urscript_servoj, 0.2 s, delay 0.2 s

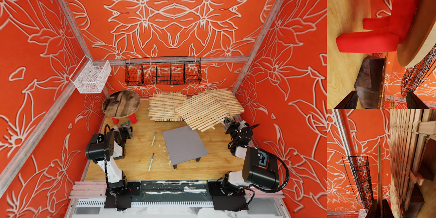R joints -22 79 20 57 -30 90, 372 -359 190, 99 15 -3, -4 1 -100, 6. L joints 10 103 18 78 23 -91, 391 308 109, 97 -22 -12, 14 6 99, 64. Camera -159 35 909, 66 2 -75, 0 -100 -3
servoj([-0.3763, 1.3797, 0.3471, 0.9996, -0.5302, 1.5635]) # right
rq_move(237) # right
servoj([0.1716, 1.8004, 0.3078, 1.3546, 0.3972, -1.5943]) # left
rq_move(78) # left

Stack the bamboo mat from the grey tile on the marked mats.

servoj([-0.3913, 1.5867, 0.4867, 1.0843, -0.1044, 1.5735]) # right
rq_move(255) # right
servoj([-0.3818, 1.8231, 0.3509, 1.3440, -0.4933, -1.6597]) # left
rq_move(88) # left
